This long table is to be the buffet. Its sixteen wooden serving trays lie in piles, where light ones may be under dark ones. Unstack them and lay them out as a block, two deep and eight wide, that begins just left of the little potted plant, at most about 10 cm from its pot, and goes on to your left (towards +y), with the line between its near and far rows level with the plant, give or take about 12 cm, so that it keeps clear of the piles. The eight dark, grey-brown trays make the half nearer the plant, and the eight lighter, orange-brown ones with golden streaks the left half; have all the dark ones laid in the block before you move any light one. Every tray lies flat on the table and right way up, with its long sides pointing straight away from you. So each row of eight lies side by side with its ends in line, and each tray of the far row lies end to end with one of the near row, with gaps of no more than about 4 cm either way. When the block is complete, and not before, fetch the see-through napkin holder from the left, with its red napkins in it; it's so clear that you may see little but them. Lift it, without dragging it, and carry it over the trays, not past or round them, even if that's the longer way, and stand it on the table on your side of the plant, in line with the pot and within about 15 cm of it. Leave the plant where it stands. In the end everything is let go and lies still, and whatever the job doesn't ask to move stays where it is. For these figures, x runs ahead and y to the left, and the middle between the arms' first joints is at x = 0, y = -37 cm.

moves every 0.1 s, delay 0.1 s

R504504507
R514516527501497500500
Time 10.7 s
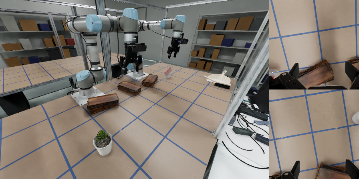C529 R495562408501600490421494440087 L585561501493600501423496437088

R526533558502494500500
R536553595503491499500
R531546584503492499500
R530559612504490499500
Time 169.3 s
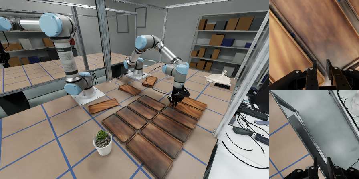C529 R258562446499600499473501596022 L575636420500600501401500485022

L372496474500533500500
L331495478500544500500
L369496486500534500500
L331495493500544500500
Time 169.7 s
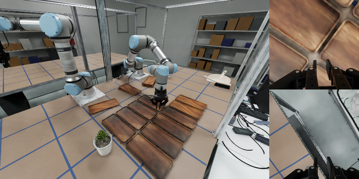C529 R258562446499600499473501596022 L540635412500600500401500516022

L370496498500534500500
L337495508500542500500
L375496509500532500500
L347495521500540500500
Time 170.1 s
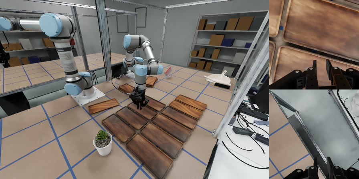C529 R258562446499600499473501596022 L505634411500600500412500547022

L384497519500530500500
L362496530500536500500
L397497525500527500500
L382497534500532500500
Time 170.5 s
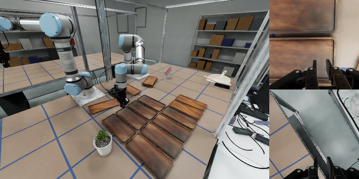C529 R258562446499600499473501596022 L473633415500600500429500570022

L380496540500533500500
L405497534500526500500
L412497534500524500500
L434498528500518500500
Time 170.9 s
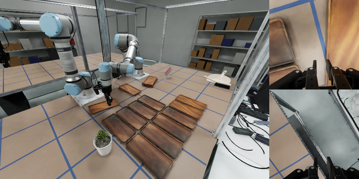C529 R258562446499600499473501596022 L446633422500600500448500586022

L455498520500513500500
L472499513500508500500
L485499507500505500500
L493500504
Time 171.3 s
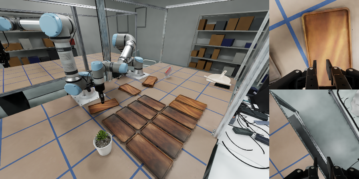C529 R258562446499600499473501596022 L433632427500600500459500591022

L496500502
L498500501
hold
hold
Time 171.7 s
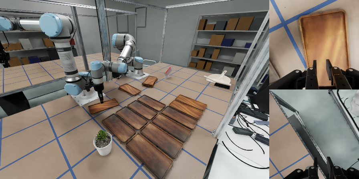C529 R258562446499600499473501596022 L432632428500600500461500592022

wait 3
L503503495500498500500
L506505491500496500500
L508508488500494500500
L510512486501493500500
L511514485501493500500
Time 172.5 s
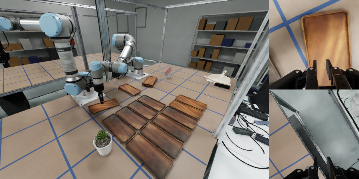C529 R258562446499600499473501596022 L433632427500600500459500591022

L511515485500493500500
L510516486500493500500
L510517486500494500500
L508519488500495500500
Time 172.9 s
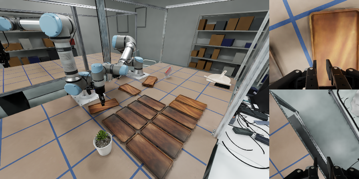C529 R258562446499600499473501596022 L435635423500600500454500589022

L507521490500496500500
L505517493
L503517496
L502516498
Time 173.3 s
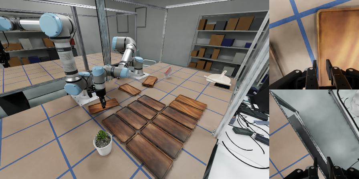C529 R258562446499600499473501596022 L437640421500600500451500587022

L502515499
L501514500
L501512500
L501510500
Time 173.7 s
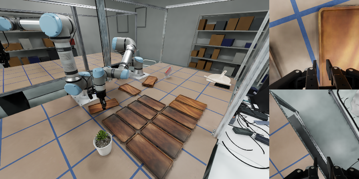C529 R258562446499600499473501596022 L437642420500600500450500587022

L501507500501499500478
L501506501501500500478
L501505501500500500478
L501503500
